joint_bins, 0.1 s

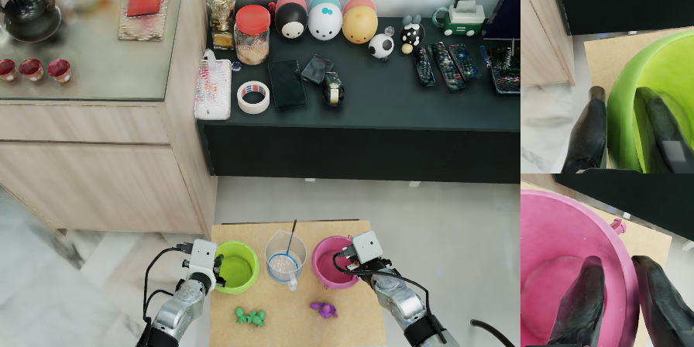R joints -49 -54 40 13 62 28 -6, 390 -179 271, 75 22 -62, 33 -94 7, 19. L joints -49 46 -39 15 -71 27 17, 395 144 261, 73 -21 -65, -28 -96 0, 18. Camera 59 32 1295, 46 -1 -89, -5 -100 -2

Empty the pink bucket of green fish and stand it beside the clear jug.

127 132 127 135 128 127 129 0 128 127 128 129 128 127 128 0
